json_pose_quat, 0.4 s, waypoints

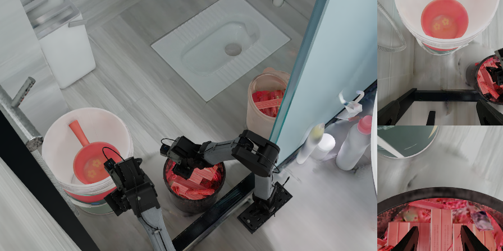R 330 -89 192, 41 16 -90, 39 -92 1, 52. L 273 167 506, 49 1 -87, 1 -100 0, 92. Camera -224 349 1874, 35 -31 -89, -66 -75 0
{"right": {"position": [0.330, -0.089, 0.192], "rotation": [0.041, -0.955, -0.195, -0.221], "gripper": 0.052}, "left": {"position": [0.273, 0.167, 0.506], "rotation": [0.003, -0.968, -0.004, -0.251], "gripper": 0.092}}

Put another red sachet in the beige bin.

{"right": {"position": [0.339, -0.087, 0.157], "rotation": [0.039, -0.959, -0.191, -0.208]}}
